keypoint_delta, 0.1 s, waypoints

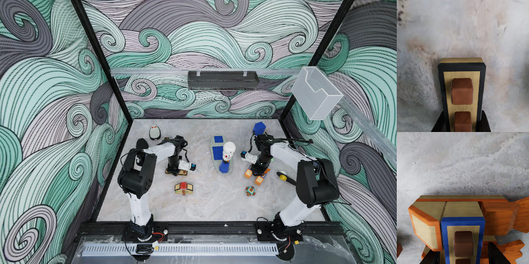R 331 823 427, 0 100 2, 64 -1 77, 48. L -125 854 437, -1 100 0, -10 0 -99, 31. Camera 869, 0 75 66, 100 0 0

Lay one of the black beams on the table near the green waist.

R500500500503500503497501497 L501480499504500529497500468
